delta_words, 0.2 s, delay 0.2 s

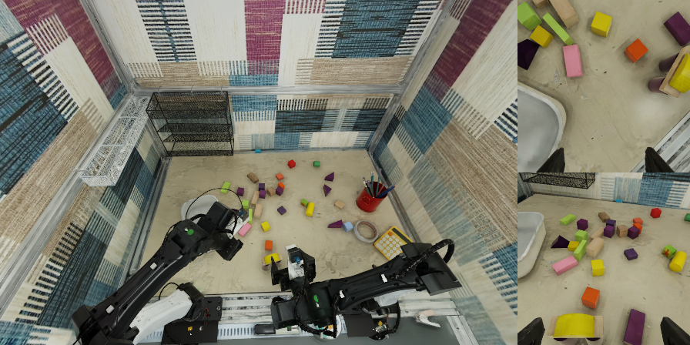R 86 725 238, -25 35 90, 96 -1 27, 92. L -94 716 285, 29 90 31, 72 0 -69, 61. Camera 889, -1 78 63, 100 1 0

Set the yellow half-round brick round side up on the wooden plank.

done
